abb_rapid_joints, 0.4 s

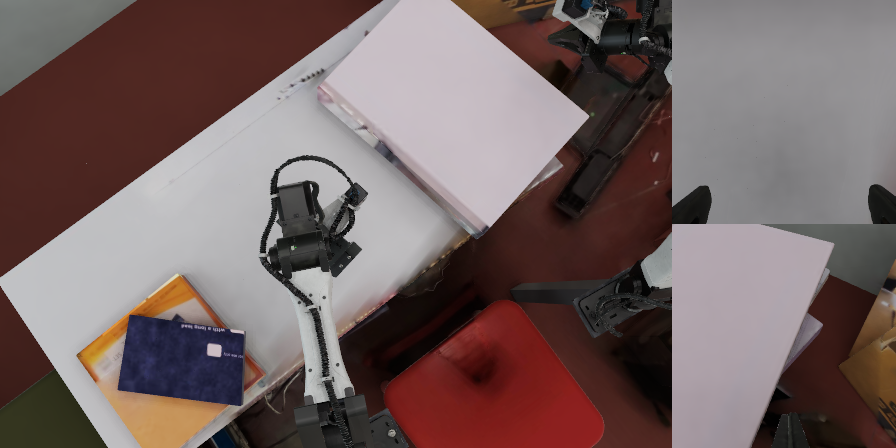R joints -21 113 95 -45 -41 -50, 475 -371 169, 56 50 -67, 65 -76 -3, 0. L joints -18 111 93 -60 13 53, 384 145 115, 12 -28 -95, -95 -30 -3, 94. Camera 275 182 1283, 9 -5 -99, -49 -87 0
T_ROB_R: MoveAbsJ [-20.6,112.8,94.8,-44.7,-41.4,-49.8], vmax, fine, tool0;
T_ROB_R: g_MoveTo 0.0;
T_ROB_L: MoveAbsJ [-18.2,111.3,93.2,-59.8,13.2,53.1], vmax, fine, tool0;
T_ROB_L: g_MoveTo 94.0;

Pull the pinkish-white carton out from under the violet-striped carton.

T_ROB_R: MoveAbsJ [-20.6,139.1,117.3,-51.0,-54.5,-68.8], vmax, fine, tool0;
T_ROB_L: MoveAbsJ [-26.9,121.4,102.6,-42.7,26.5,38.0], vmax, fine, tool0;
